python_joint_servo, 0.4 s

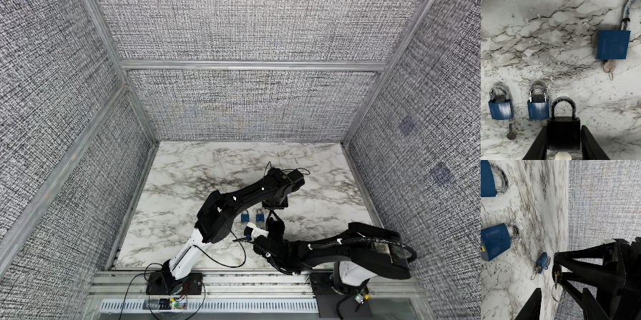R joints 76 90 29 14 68 -45, 226 -66 103, 96 1 -27, 27 -1 96, 38. L joints -56 131 120 -74 -8 -56, 278 -73 93, 16 1 -99, -1 -100 -1, 32. Camera -119 68 887, 64 -1 -77, 0 -100 1
right.servo_j([1.321, 1.571, 0.515, 0.249, 1.190, -0.781])
right.gripper.move(0.038)
left.servo_j([-0.983, 2.294, 2.100, -1.284, -0.139, -0.977])
left.gripper.move(0.032)

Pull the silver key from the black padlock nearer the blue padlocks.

right.servo_j([1.316, 1.576, 0.501, 0.249, 1.197, -0.786])
left.servo_j([-0.983, 2.293, 2.090, -1.284, -0.149, -0.978])
left.gripper.move(0.000)
